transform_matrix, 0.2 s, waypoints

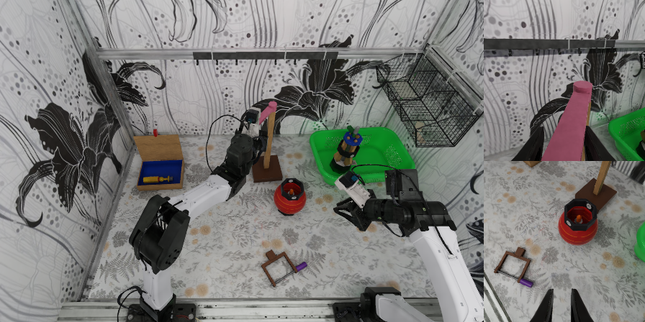R 231 -214 240, 46 54 -71, 73 -68 -5, 20. L 493 12 334, 94 -32 7, -32 -95 -2, 37. Camera -143 68 919, 63 0 -78, -1 -100 0
right matrix: 0.514 0.726 0.456 0.231 0.489 -0.685 0.540 -0.214 0.704 -0.055 -0.708 0.240; gripper: 0.020
left matrix: -0.074 -0.321 0.944 0.493 0.005 -0.947 -0.321 0.012 0.997 -0.019 0.071 0.334; gripper: 0.037

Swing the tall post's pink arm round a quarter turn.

right matrix: 0.386 0.788 0.480 0.220 0.470 -0.616 0.632 -0.214 0.794 -0.018 -0.608 0.248; gripper: 0.019
left matrix: -0.129 -0.262 0.956 0.487 0.032 -0.965 -0.260 0.012 0.991 -0.003 0.133 0.357; gripper: 0.036
